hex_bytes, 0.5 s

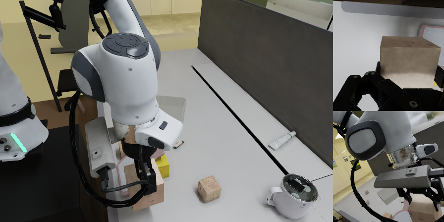R -54 455 328, 0 100 1, -33 -1 95, 81. Camera 607, 1 60 80, 100 -1 0

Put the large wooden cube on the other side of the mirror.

8278199D380580982F888
